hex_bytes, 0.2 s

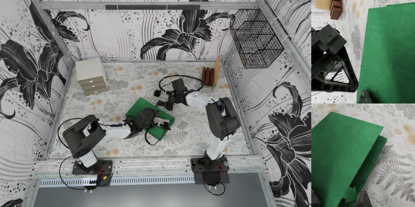R 30 860 495, -74 66 12, 11 -5 99, 0. L 23 853 437, 52 50 69, -18 86 -48, 0. Camera 936, 1 87 50, 100 -2 0

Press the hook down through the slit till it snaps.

80A7FE801800800800FFF800800800800800800FFF
